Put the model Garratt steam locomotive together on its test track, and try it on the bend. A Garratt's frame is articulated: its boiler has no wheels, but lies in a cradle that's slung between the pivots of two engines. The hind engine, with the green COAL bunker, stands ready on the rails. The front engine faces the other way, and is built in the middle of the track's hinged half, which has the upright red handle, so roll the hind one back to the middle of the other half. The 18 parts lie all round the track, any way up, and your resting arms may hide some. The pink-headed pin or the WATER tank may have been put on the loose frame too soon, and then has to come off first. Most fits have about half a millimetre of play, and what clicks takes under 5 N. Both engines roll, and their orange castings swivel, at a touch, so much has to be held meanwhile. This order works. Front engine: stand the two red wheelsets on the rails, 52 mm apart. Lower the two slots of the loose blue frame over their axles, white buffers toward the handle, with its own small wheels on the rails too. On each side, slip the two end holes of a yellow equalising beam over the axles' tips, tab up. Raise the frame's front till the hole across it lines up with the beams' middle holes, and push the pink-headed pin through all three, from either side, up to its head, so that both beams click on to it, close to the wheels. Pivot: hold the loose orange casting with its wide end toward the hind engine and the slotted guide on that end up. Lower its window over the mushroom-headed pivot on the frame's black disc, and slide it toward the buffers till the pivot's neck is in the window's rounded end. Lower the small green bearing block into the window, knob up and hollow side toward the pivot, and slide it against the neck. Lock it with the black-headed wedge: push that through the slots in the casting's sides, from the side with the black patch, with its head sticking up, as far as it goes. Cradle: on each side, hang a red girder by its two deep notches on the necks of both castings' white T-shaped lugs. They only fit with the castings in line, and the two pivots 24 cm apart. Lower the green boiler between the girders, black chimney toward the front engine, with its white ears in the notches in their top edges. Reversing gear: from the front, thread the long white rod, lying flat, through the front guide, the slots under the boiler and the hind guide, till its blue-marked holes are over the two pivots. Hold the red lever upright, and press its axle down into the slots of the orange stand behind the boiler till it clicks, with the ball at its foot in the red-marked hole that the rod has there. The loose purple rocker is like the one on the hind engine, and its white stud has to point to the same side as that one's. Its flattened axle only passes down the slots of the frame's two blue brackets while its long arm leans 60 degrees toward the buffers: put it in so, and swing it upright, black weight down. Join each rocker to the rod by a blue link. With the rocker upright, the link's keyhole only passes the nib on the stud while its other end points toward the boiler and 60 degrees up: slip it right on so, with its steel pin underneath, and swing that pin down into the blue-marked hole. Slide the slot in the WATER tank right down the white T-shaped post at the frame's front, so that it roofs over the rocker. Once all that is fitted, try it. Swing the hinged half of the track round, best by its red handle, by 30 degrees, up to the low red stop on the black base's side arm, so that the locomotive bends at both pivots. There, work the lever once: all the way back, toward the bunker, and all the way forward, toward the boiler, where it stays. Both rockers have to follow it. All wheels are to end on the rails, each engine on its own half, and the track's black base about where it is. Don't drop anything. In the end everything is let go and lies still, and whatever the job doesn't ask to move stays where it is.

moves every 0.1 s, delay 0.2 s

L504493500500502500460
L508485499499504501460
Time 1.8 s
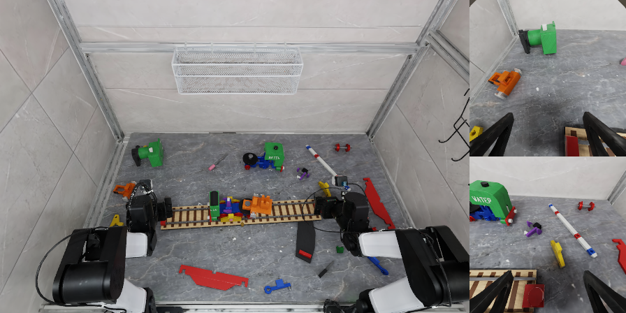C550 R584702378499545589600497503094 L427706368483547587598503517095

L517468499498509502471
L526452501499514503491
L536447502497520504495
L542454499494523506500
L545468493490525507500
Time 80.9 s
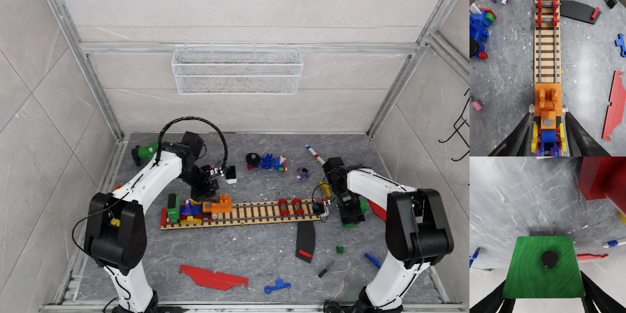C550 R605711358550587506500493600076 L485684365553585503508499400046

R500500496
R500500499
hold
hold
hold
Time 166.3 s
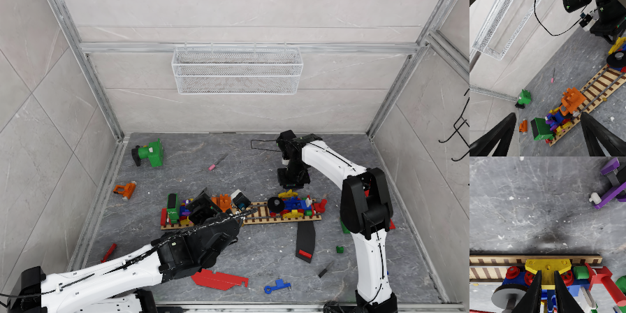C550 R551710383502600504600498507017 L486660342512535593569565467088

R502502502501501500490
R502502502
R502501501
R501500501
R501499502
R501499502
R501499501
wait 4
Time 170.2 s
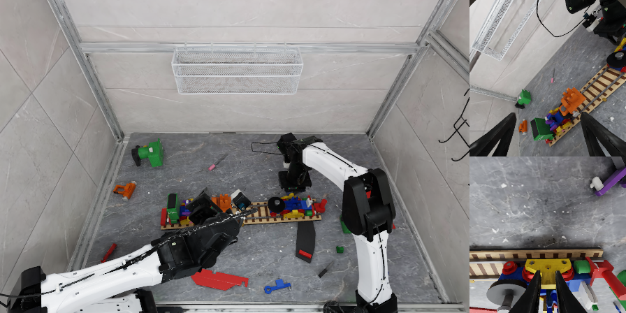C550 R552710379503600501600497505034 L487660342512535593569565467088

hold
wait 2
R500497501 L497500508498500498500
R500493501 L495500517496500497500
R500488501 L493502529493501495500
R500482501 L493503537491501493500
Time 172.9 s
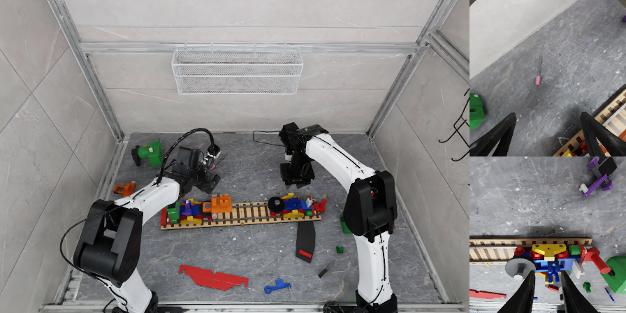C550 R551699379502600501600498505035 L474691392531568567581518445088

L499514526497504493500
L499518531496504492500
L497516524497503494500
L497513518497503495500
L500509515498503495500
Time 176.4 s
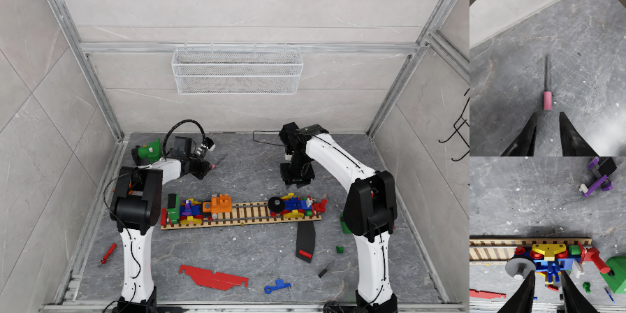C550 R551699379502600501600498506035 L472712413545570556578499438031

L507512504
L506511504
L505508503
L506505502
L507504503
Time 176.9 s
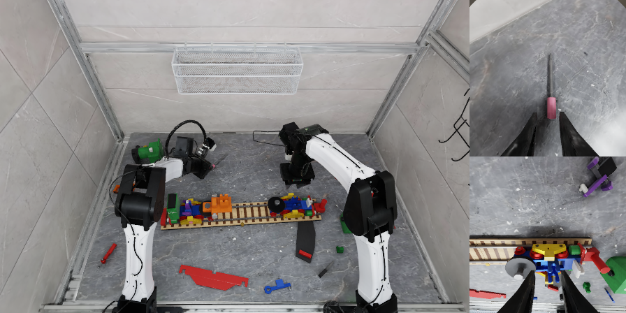C550 R551699379502600501600498506035 L472716416545571555578499438031

L508505502
L508505501
L509505500
L508502500
L506500501
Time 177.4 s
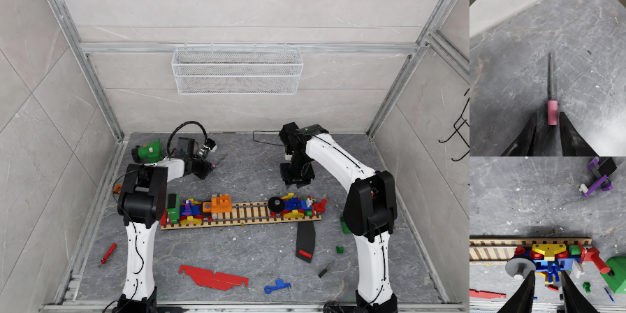C550 R551699379502600501600498506035 L473718416545571554578498438031

L505499501
L505499501
L505499500
L504499500
L504499500
L502500500
hold
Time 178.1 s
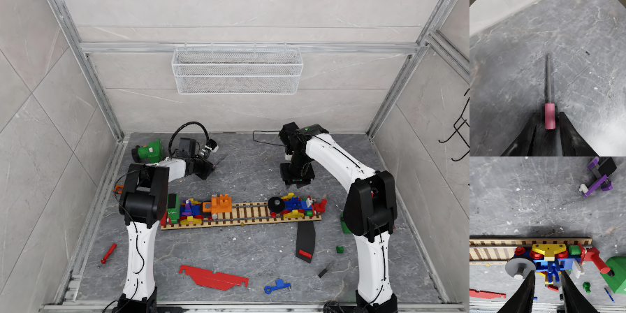C550 R551699379502600501600498506035 L474718417545571554578498437031

L498501500
L498501500
hold
hold
L499501500500501501478
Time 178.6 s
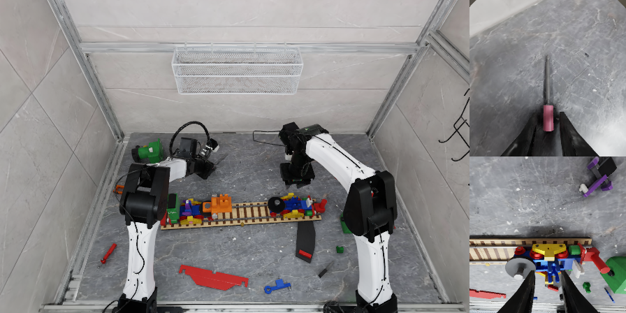C550 R551698379502600501600498506035 L475718417545571554578498438031

L498501500499501501478
L498501500500500500489
L498501499
L498501498
L498501498
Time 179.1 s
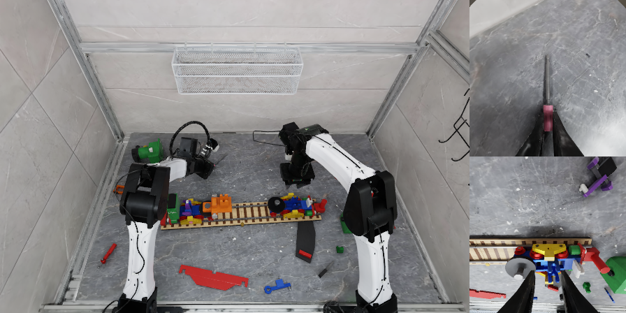C550 R551698379502600501600498506035 L475718417545571555578498438012

L498501499499501501505
L498501498
L498501499
L499500498
hold
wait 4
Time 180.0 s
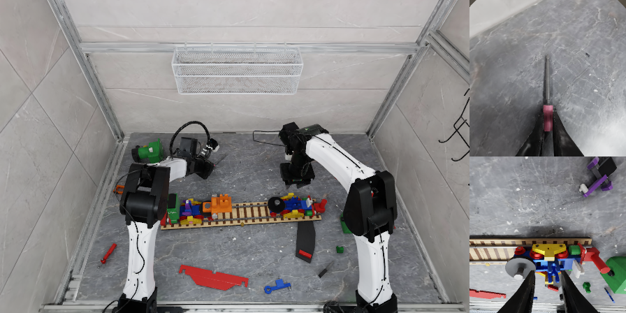C550 R551698379502600501600498506035 L475718417545571554578499437012

hold
hold
hold
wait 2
R502498500501498501500 L501499499500500499490
R503497500502496502500 L500497499
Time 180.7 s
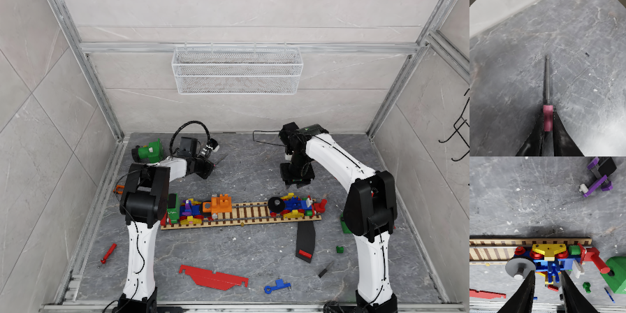C550 R551698379502600501600498506035 L475718417545571554578499437013

R505495498504491504500 L500493499
R507494495505488505500 L501488499
R507491493506485507500 L501485498
R505490496508484508500 L501482499
R503492497508483508500 L501480499
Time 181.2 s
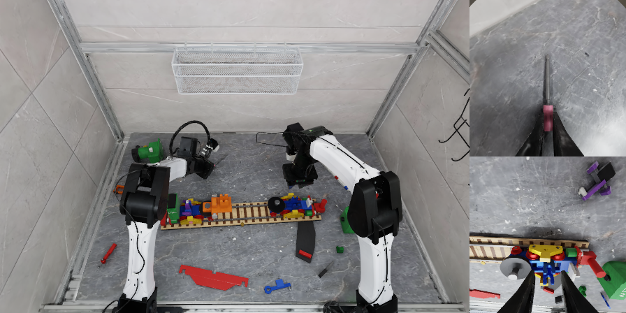C550 R554698379499600504599500514035 L475718417545572553578498437012

R500495497506487506500 L501480500
R499497497505486506500 L500478502
R500498497506485507500 L500476503503499499490
R501498495505486507500 L501476504503499499490
R501496495506487507500 L501477505504499499490
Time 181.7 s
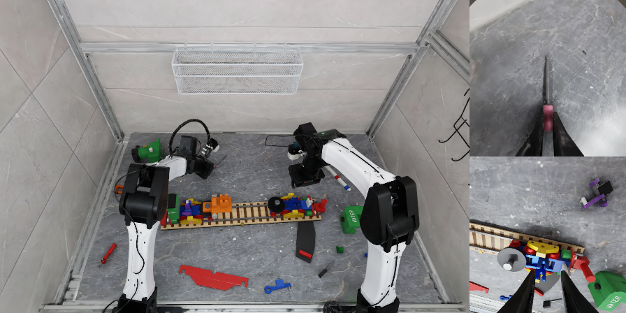C550 R556697379491599510595506529035 L475717415545574551578497437012

R498495497505491506500 L501477506505499499490
R496497497503493504500 L501477507505499499490
R495498498502496503500 L501478507505499499490
R496499497501497502500 L500478507505499499490
R496499496500498502500 L500478508506499499490
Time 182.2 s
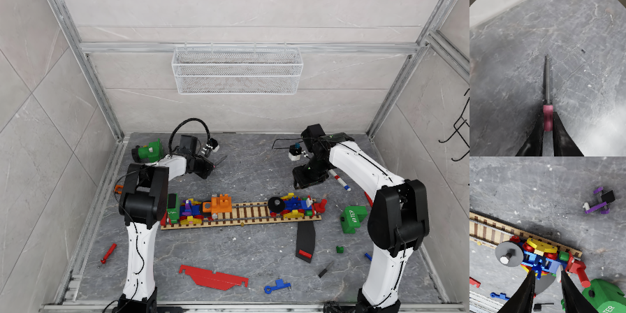C550 R557696378485598513592509538035 L474717415544575550578496437012

R497499495500498502500 L501481509506499499490
R497499495 L501487508505499499490
R498499497 L500494506503499499490
R498498499 L500499505
L500500503
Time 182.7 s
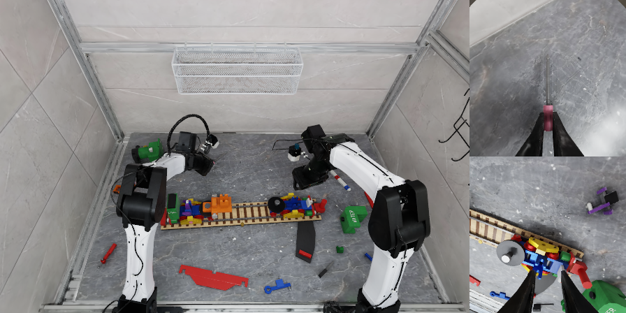C550 R556696377484598513591510540035 L475712416545572552578498437012

L501500502
hold
hold
L499502500
L500503499
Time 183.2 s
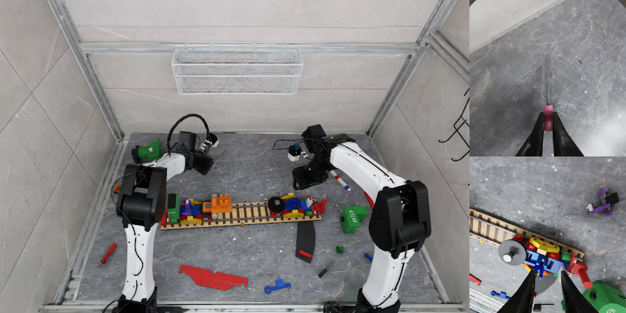C550 R556695378483598513591510540035 L475711417545571554578498438012

L500503499
L500503499
L500503499
L500503499
L500503499
L500503499
L500502499
L500502499
L500502499
L500502499
R502500499501498501506 L501495495
R503500499502495502506 L503488491
R504500498504491504500 L506476483498498500490
R506499500506488506500 L509465476497497499490
R506499501507487507500 L511461472497497499490
R505499503508485507500 L516464469496496499490
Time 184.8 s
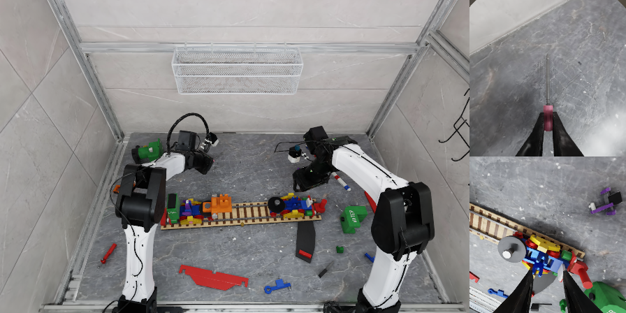C550 R557696376480597513588512545040 L475706415544571555579498439012

R503499503508484508500 L518473465493494499490
R502499502508483508500 L519480462491493499490
R503499501508482508500 L522484460491492499490
R503499501508482508500 L522484460491490499490
R502499501509482508500 L522484461492490498490
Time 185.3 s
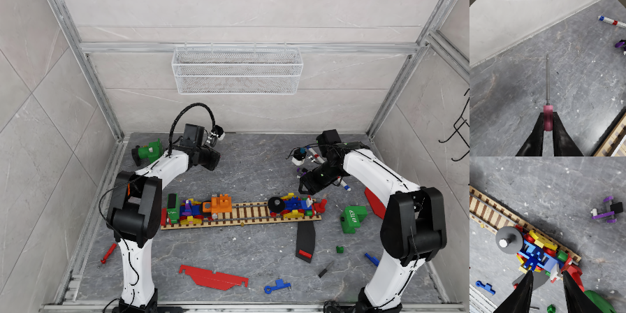C550 R560696375470594516579515560040 L484691406544570556582495443012

R500499501507486507500 L513491471493491499490
R500500500507486507500 L512494471494491499490
R501499500507485508500 L514495469494490499490
R503500499507484508500 L519494463493489498490
R501500500506488507500 L516493470495492499490
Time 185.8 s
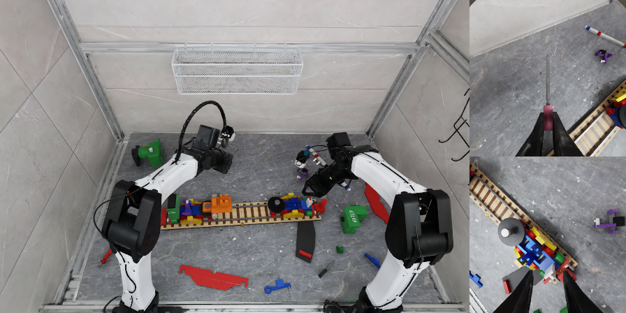C550 R562696374460590517566515573040 L493685396541571557587490451012

R500501499506487507500 L515493471496491498490
R500502497506486508500 L514496469496489498490
R503501497506484508500 L517497464495488498490
R502501498505488507500 L513498471496491499490
R500503497504487507500 L513497471497491498490
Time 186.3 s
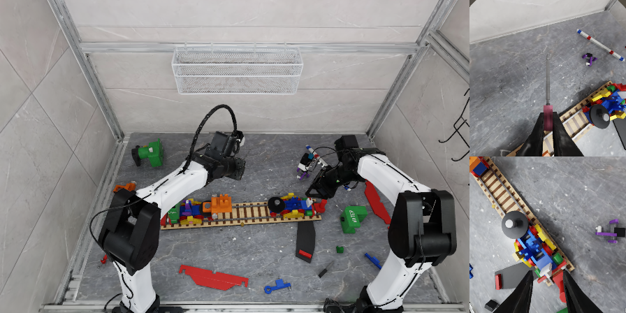C550 R564696374452586517554514583040 L505680385540571558590484459012

R500506495503485508500 L511499470497489497490
R502508493503484509500 L515500465497487496490
R501510493500488508500 L512500472497490497490
R500512493500487508500 L513500473498490496490
R500513492500486508500 L511501473498488496490
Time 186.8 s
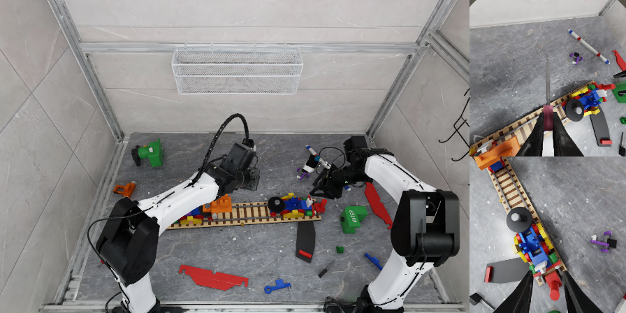C550 R566695374444581518540507591040 L516678373540570559591478466012

R502513491500484509500 L514502467499487495490
R501511493499488508500 L511500473500490496490
R501510493500486509500 L511501474500490495490
R502508494503483511500 L511501476501488493490
R502507495502485510500 L508502479501488494490
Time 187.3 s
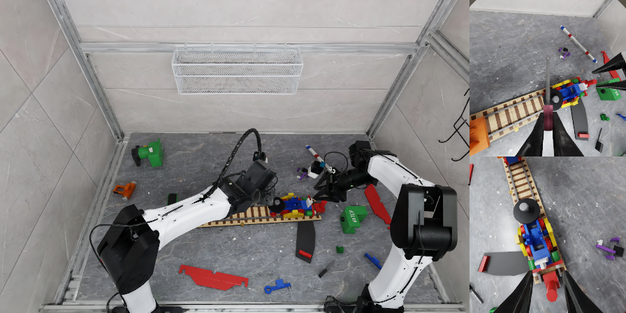C550 R568698371438577512525506597040 L524679361539569561592471474012

R502509495501486510500 L513504473501489493490
R500508494501486510500 L514505471501488491490
R501508494501485511500 L515507469502487490490
R500507494500489509500 L508506478502489493490
R500506493498492508500 L508507480502489491490
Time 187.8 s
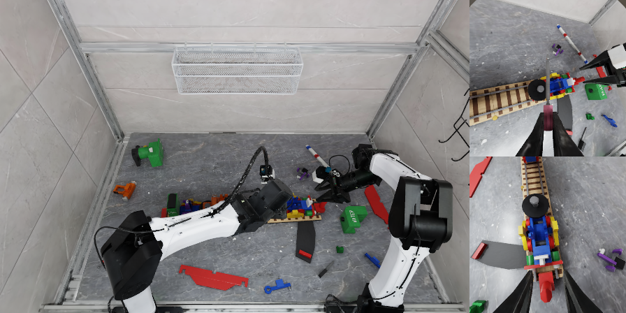C550 R570700371431572506507499600040 L533681349539566564591462483012

R498505493497493507500 L509511479502487490490
R498506494497494507500 L512517473501487489490
R499506496496496507500 L509515478501490493490
R498505495494498506500 L509521481501490492490
R498503496494500506500 L508530482500489492490
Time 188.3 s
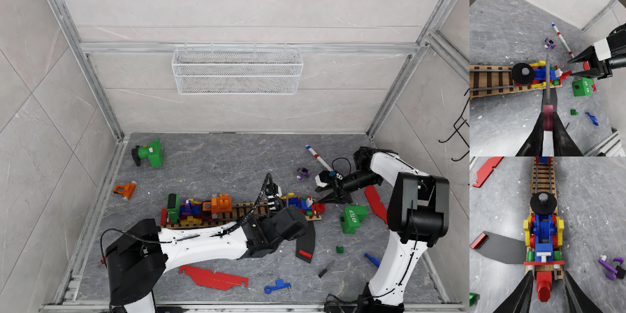C550 R571701369428569502497494600040 L541682337543560568586449491012

R497503497493500505500 L510538477500488492490
R497503497493501505500 L507532481500491495490
R498503497494501504500 L507532484501491493490
R499501496496501503500 L506534489501490492490
R499499498 L508542487501490491490
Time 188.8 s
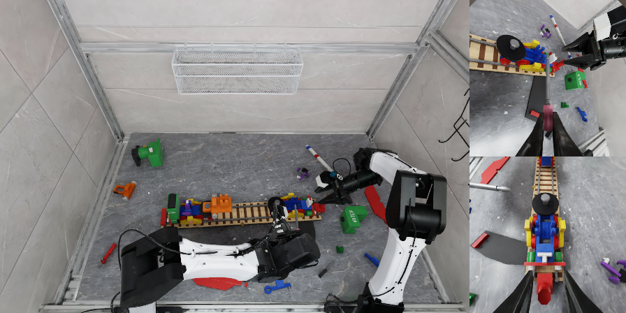C550 R570702369426567499496497600040 L547690328545555570579439498012

L508547489501492493490
L506542494501493494490
L503534501501494495490
L501527503502494496490
L498522502502495499490
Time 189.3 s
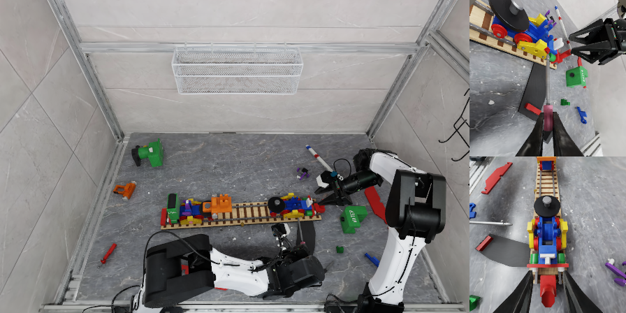C550 R570702368424565498497499600040 L553703324546551573571430504012

L495520505502496501490
L493519507502497503490
L492518509502497503490
L491520510502497504490
L491521510502497505490
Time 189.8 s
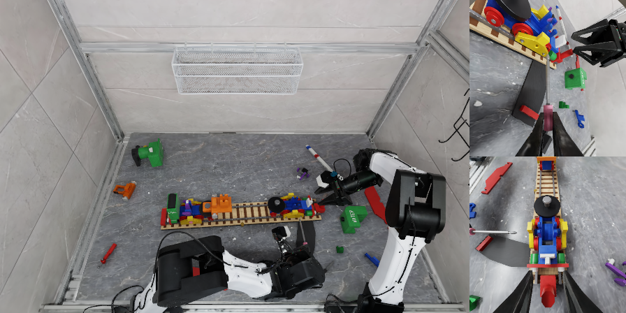C550 R570702368424565498497499600040 L556706325548548574566425506012

L490520512502498506490
L489519512502498506490
L490516509502499506490
L490517505501499507490
L491518502501500507490
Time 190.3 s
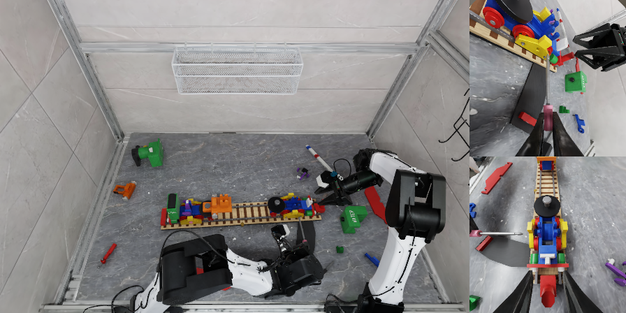C550 R570702368424565498497499600040 L556707328547547575565424507012

L491518502501500507490
L490518502501500507490
L490518502501500507490
L491517502501500507490
L493512501501500505490
L496505501501499503490
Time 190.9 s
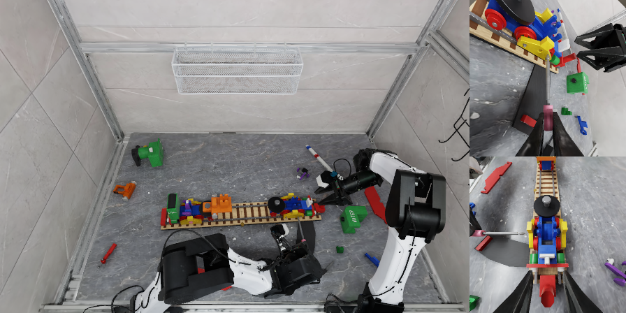C550 R570702369424565498497499600040 L554710328545548575568426506012

L497501501
L498500501
hold
hold
hold
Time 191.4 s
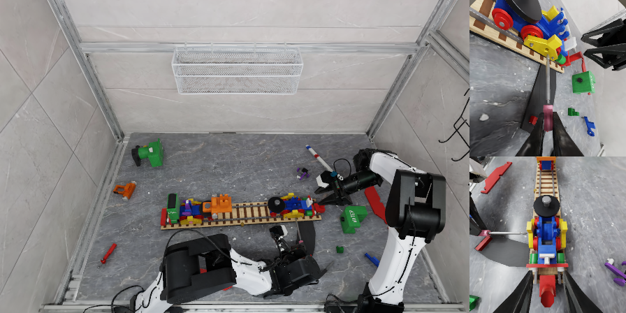C550 R570702369424565498497499600040 L553711328544549575569428506012

hold
hold
hold
hold
hold
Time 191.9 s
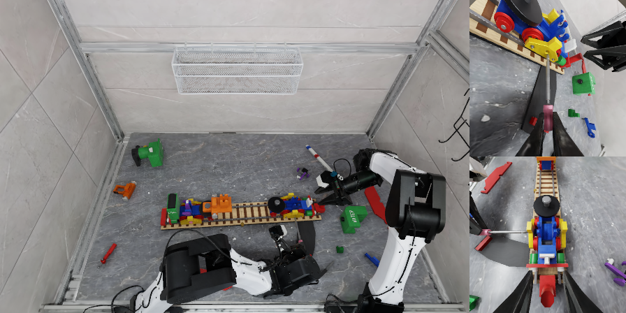C550 R570702369424565498497499600041 L553711329544548576569428506012

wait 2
R497502501 L501499498
R493504502 L501499497
R490507502 L501499497
R488509501 L501500498
R486511498
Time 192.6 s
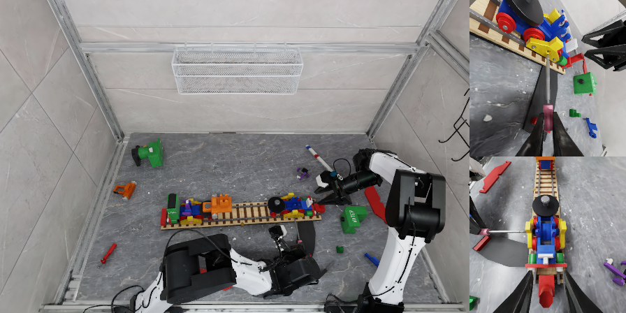C550 R569702370425566499497498600041 L553711329543549576570429506012

R487513496
R488512495
R491509496
R492508496
R492508495
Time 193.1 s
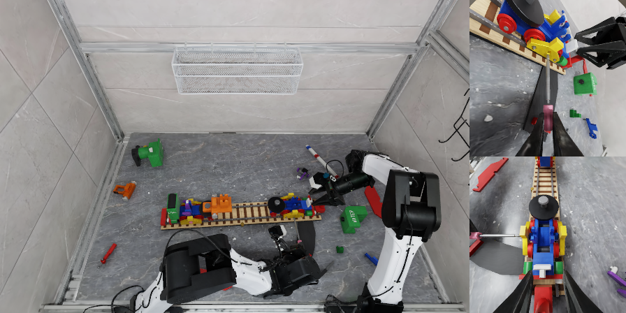C550 R565705370425566499496498600041 L553711329543549576570429506012

R492507494
R492506493 L501499499
R492505493498500502500 L501499499
R494503493
R495502494 L501499499
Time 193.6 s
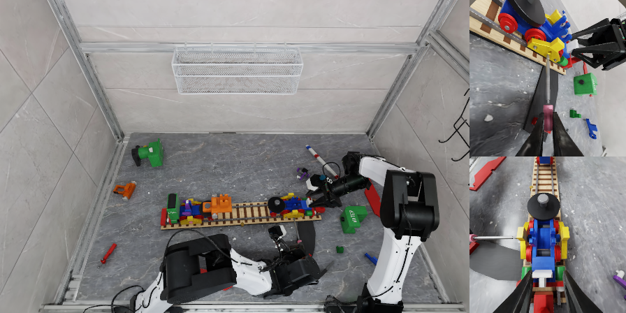C550 R564708369426567499497498600041 L553712329543549576570428507012

R496501494
R496501494
R496501494
R496501494
R496500495
R497499498
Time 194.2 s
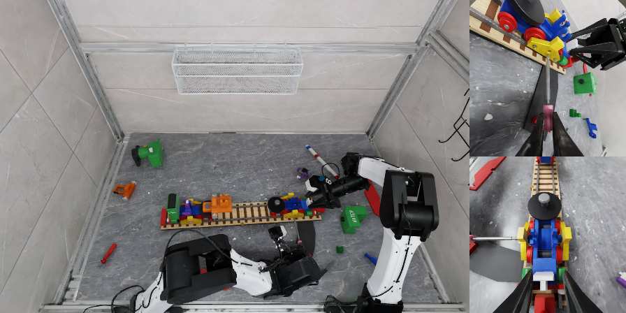C550 R563709368425567498497499600041 L553712328543549576570428507012

R498498499
R499497500
R500498500
R500498500
R500498500
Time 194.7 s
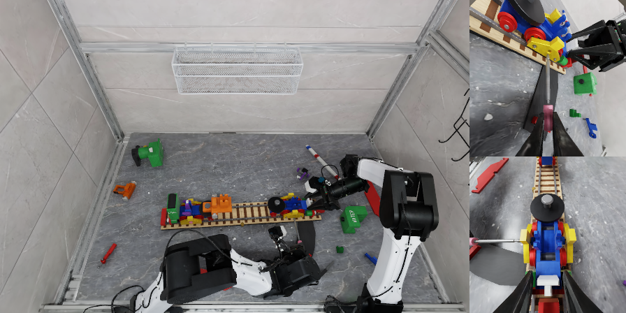C550 R562709368424565498497500600041 L553712328543549576570428507012

hold
hold
R500498501
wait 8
R501499501501500500477
R502499501501500500477
R501500501500500500488
R501500500500500500495
R501500500500500500495
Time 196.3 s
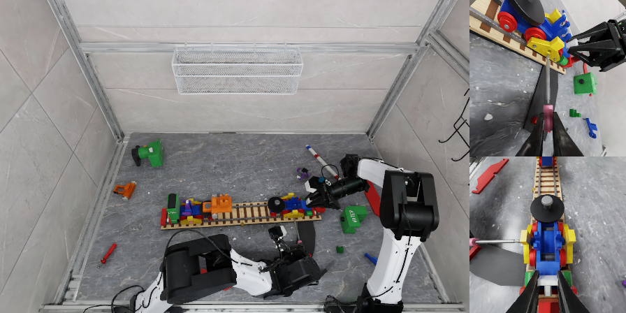C550 R562708368424565498497500600024 L553712328543549576570428507012

R501500501500500500495
R501500500500500500505
R500498500500500498490
R499497500500500497490
R499495500501500495490
R499494500501500494504
R499493500501500494500
R499494500501500494490
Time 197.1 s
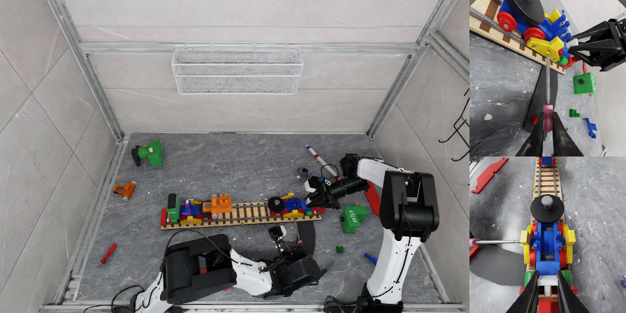C550 R562708368426567498497500600024 L553712328543549576569428507012

R499496500500500495490
R500497501500500496490
R500498501500500498504
R501498501
R501498501501499498490
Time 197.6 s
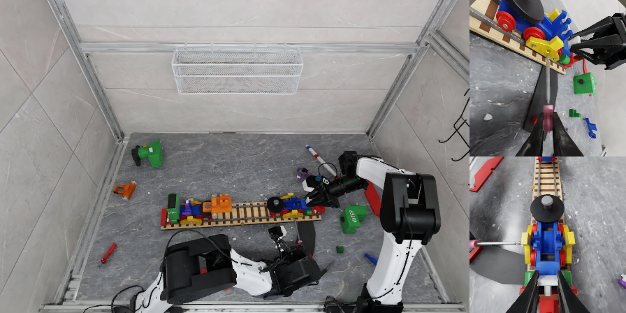C550 R562707368428570498497500600024 L553712328543549576569428507012

R501498501
R501498501
R501498500500500498504
hold
R501500500500500500490
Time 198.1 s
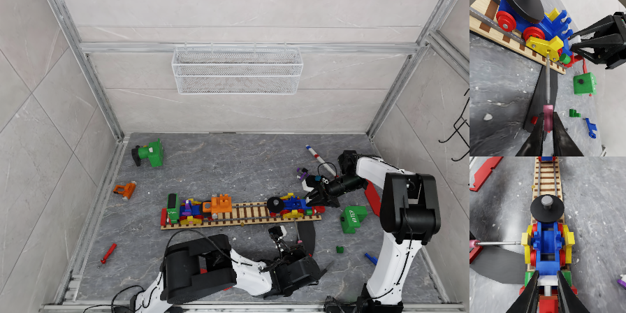C550 R562706368429571498497499600024 L553712328543549576569428507012

hold
hold
R500500500500500500504
L499499502
R500500500500500500490 L498499503
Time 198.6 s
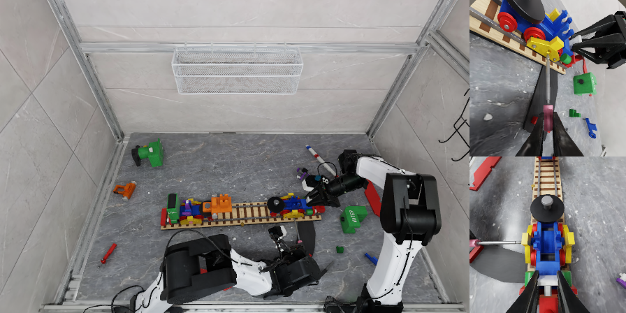C550 R562706368430571498497499600024 L553712328543549576569428507012

L499499503
L498499502
R500500501500500500504 L499500501
L499500501
R500500500500500500490 L498500502
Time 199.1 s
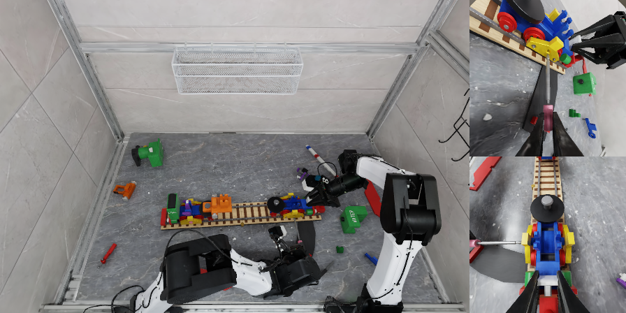C550 R562706368430571498497499600024 L553711328543548576569428507012

L498500501
hold
R499501500500500501504
L500500502
R499501500500500501490 L501499505500502500490
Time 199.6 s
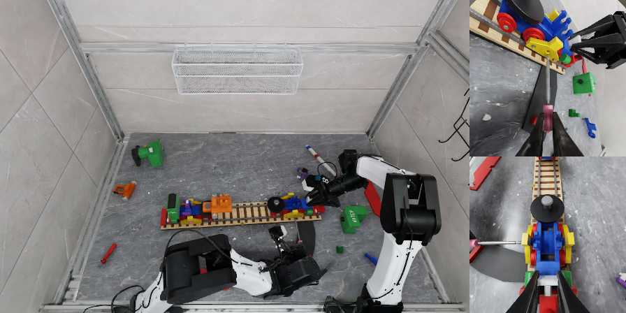C550 R562706368430571498497500600024 L553711329543548576569428506012

R499501500 L502499506
L502499509
R500501500500500501504 L501500509
L501501508
R499501500500500501490 L501501508
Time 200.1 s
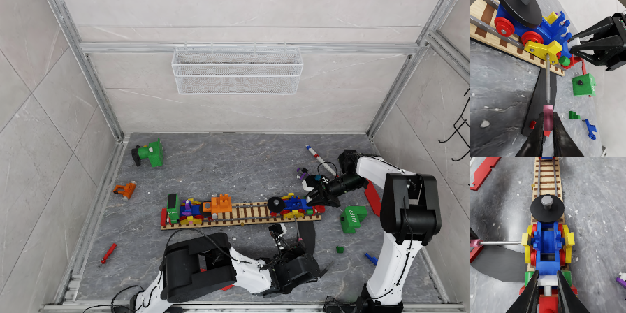C550 R562706368430571498497500600024 L553711331544548576570428505012

L501501509
L501500510
R500500500500500501504 L501500511
L502501512
R499500500500500501490 L502501511
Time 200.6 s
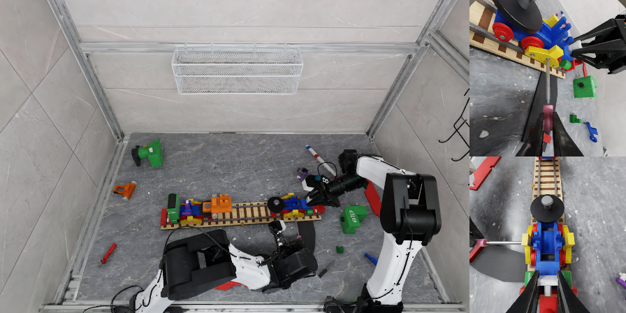C550 R562706368430571498497499600024 L552711333544549576570429505012

L502501511
L503501511
R499500500500500500504 L502501512
R499500500500500500490 L503501513
R499500500500500500493 L503501513
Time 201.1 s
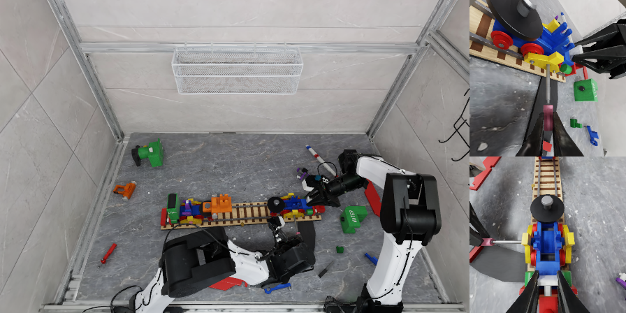C550 R562706368430571498497499600024 L552711336544549575570429505012

R500500500500500500493 L503501513
R500501500500500500493 L503501514
L503501515
L503501515
L503501515
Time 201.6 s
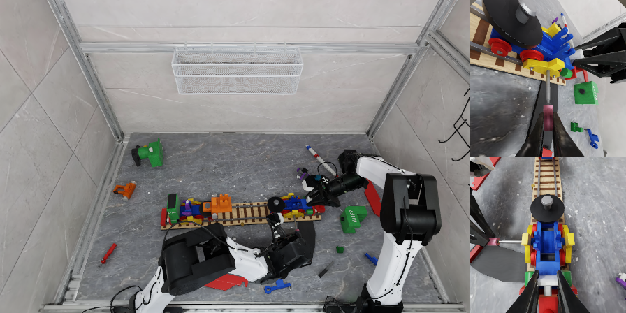C550 R562706368430571498497499600024 L552711339545549575570429504012

L503501516
L503501518
L503501520501499499490
L500500500500500500490
hold
hold
